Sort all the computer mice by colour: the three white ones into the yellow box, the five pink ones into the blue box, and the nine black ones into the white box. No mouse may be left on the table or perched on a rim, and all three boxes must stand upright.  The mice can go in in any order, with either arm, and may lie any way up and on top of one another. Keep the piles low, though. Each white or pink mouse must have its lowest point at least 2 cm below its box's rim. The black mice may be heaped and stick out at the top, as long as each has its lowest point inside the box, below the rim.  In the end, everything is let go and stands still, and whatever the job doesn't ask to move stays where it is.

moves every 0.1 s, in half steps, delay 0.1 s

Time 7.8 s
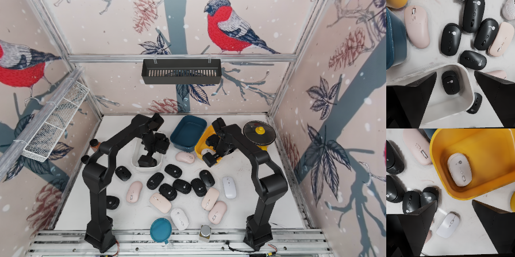C549 R533695367491599513584500555071 L457695369509599489468493405074

R555530397511558502500 L587540477512532512500
R553530399513558504500 L562530483510524510500
R541522422511544504500 L530516495507512505500
R532518442507532503500 L510504498
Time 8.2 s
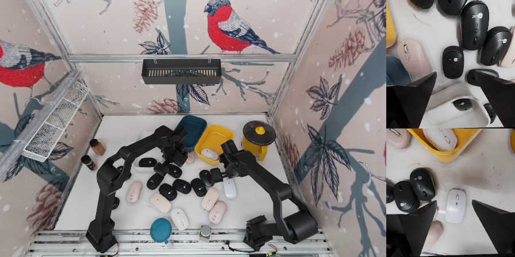C549 R543700346497597524598498518071 L473703364499600497449496414074

R516506473504516501500
R504504489
hold
hold
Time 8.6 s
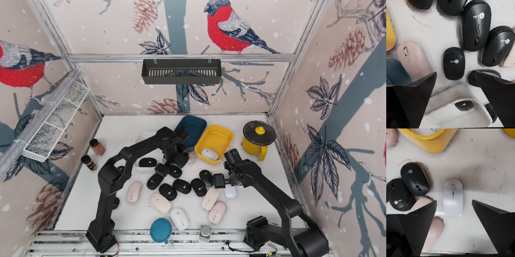C549 R546702340499596527600499507071 L474703364498600498449497414074

hold
R500522500 L498520502500498498500
R500542498 L498540502
R500544498 L498546500
R500532500 L500542500
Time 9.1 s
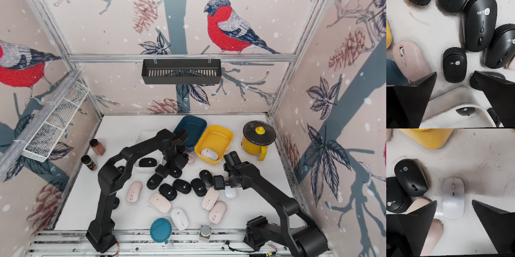C549 R546707340499596527600499507071 L473708365499600498449498414074

R500526500 L500536500
R502524500 L500534500
R500522500 L500526500
R500520500 L498518498
